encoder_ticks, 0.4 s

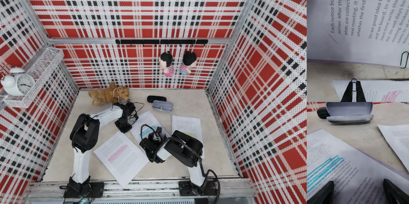R joints 54 113 38 25 58 47, 318 -109 13, 88 -23 -42, -26 -97 -1, 79. L joints -29 122 91 -63 -3 18, 339 129 25, -5 8 -100, -73 -69 -2, 7. Camera -112 -52 899, 63 -2 -78, -2 -100 1
2659,3333,2476,2328,2713,2583,79,1722,3433,3080,1330,2017,2252,7

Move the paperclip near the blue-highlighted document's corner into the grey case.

2661,3340,2478,2297,2679,2598,78,1720,3430,3082,1341,2019,2248,4
